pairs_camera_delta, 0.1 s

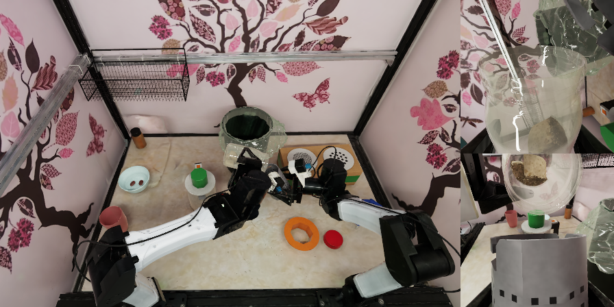R 146 96 815, -97 -9 21, 21 -73 65, 76. L 39 20 743, -1 -66 75, -26 73 63, 74. Camera 905, -1 -65 -76

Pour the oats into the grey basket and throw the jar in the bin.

R: position x=+0 y=+0 z=+0 rotation rx=-0.1 ry=+0.1 rz=+0.0 grip=-41 | L: position x=+7 y=-5 z=-6 rotation rx=-3.1 ry=-12.7 rz=+7.4 grip=-41
